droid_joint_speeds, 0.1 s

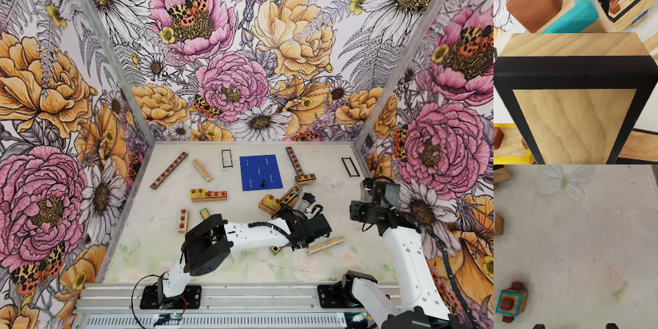R joints -13 54 48 -48 -2 -4, 251 -358 161, 57 -11 -81, -16 -99 2, 39. L joints -73 121 95 -40 -55 -28, 269 -108 135, 85 0 -53, -28 -84 -46, 31. Camera -124 54 866, 64 -1 -77, -1 -100 1

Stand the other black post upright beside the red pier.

[-0.02, 0.02, 0.01, 0.01, -0.01, 0.00, 0.58, -0.08, 0.22, -0.39, 0.90, -0.30, -0.59, 1.00]
